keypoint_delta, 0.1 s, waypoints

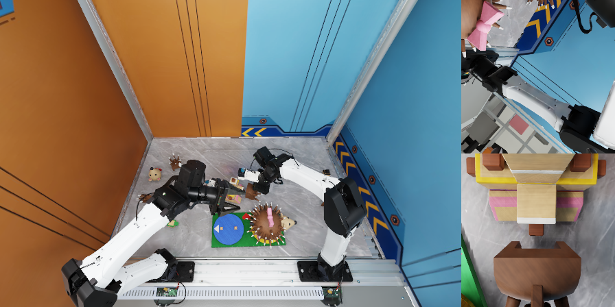R 110 779 446, -32 94 11, 26 -2 97, 7. L 26 579 287, 93 38 4, 30 -78 56, 56. Camera 884, 0 76 65, 100 1 0

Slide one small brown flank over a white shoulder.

R497501503497499503494500490 L500500500498504498502497502
